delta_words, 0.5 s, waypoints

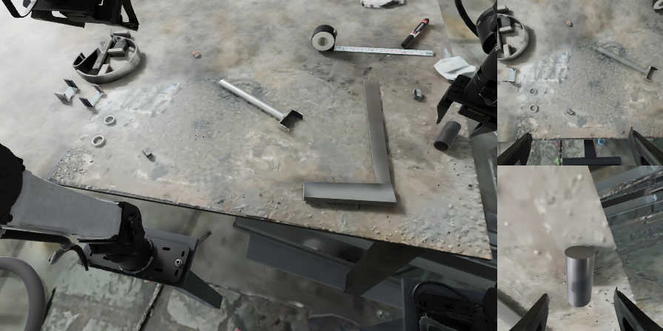R 373 519 387, 1 100 2, 79 1 -62, 58. L -253 253 433, 11 88 47, 97 1 -25, 92. Camera 574, -9 85 52, 99 11 0

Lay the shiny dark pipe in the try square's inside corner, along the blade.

R left 1 down 36 away 1 tipnear 2 cw 1 tipleft 1 close 1
